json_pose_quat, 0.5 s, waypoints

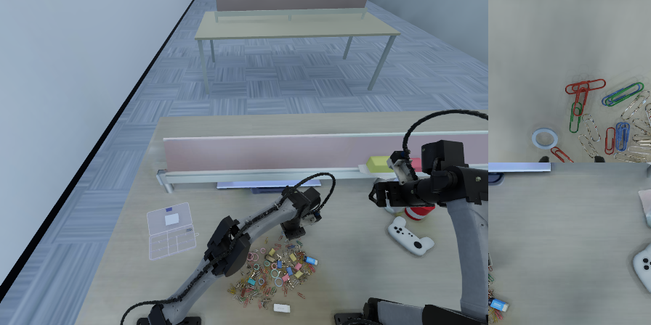R 272 -352 308, 48 0 -88, 0 -100 0, 93. L 289 -105 41, 3 -6 -100, -96 -28 -1, 29. Camera -70 63 839, 68 0 -73, -2 -100 -2
{"right": {"position": [0.272, -0.352, 0.308], "rotation": [0.002, -0.969, 0.000, -0.247], "gripper": 0.093}, "left": {"position": [0.289, -0.105, 0.041], "rotation": [0.015, 0.799, -0.601, 0.031], "gripper": 0.029}}

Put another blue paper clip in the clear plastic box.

{"left": {"position": [0.255, -0.111, 0.046], "rotation": [0.014, 0.801, -0.599, 0.025], "gripper": 0.028}}
